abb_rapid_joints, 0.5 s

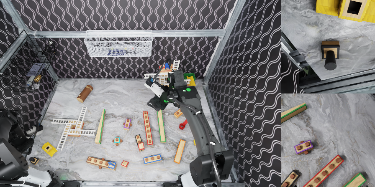R joints 11 87 91 -58 -28 -36, 360 -159 280, 41 56 -72, 82 -58 2, 70. L joints 45 87 65 -74 -11 61, 158 478 116, -22 10 -97, -37 -93 -1, 33. Camera -101 -108 914, 62 1 -79, 1 -100 -1
T_ROB_R: MoveAbsJ [11.0,87.2,91.3,-57.9,-27.8,-35.6], vmax, fine, tool0;
T_ROB_R: g_MoveTo 69.5;
T_ROB_L: MoveAbsJ [45.5,87.4,65.1,-74.1,-11.4,61.1], vmax, fine, tool0;
T_ROB_L: g_MoveTo 33.5;

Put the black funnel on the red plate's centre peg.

T_ROB_L: MoveAbsJ [46.3,88.5,61.0,-69.5,-12.4,62.4], vmax, fine, tool0;
T_ROB_L: g_MoveTo 33.8;
